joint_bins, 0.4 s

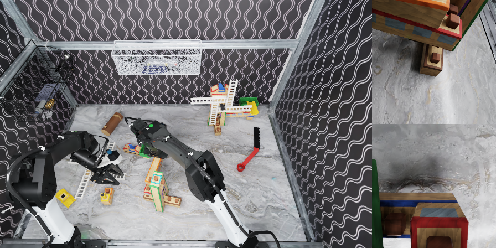R joints 46 135 125 -71 13 56, 373 20 91, 25 -5 -97, -20 -98 0, 32. L joints 7 107 70 -80 50 101, 247 180 113, -30 -76 -57, -93 10 34, 45. Camera -101 -108 914, 62 1 -79, 1 -100 -1

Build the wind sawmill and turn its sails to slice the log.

128 124 117 136 128 128 0 128 128 128 128 128 128 123
